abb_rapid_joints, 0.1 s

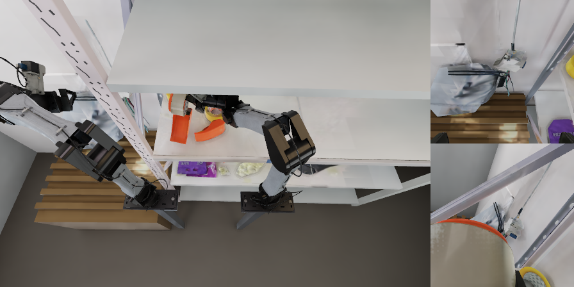R joints 31 96 55 32 -43 -29, 339 109 243, 26 96 -12, 90 -20 39, 15. L joints 64 91 94 -61 48 48, 273 505 304, 82 0 -57, 1 -100 2, 92. Camera -177 -15 851, 46 0 -89, 2 -100 1
T_ROB_R: MoveAbsJ [30.8,96.0,55.3,31.7,-43.3,-29.3], vmax, fine, tool0;
T_ROB_R: g_MoveTo 14.8;
T_ROB_L: MoveAbsJ [63.8,91.1,94.2,-60.9,47.8,48.2], vmax, fine, tool0;
T_ROB_L: g_MoveTo 92.2;

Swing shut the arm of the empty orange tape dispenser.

T_ROB_R: MoveAbsJ [30.7,95.0,55.3,31.3,-43.7,-29.3], vmax, fine, tool0;
T_ROB_R: g_MoveTo 0.0;
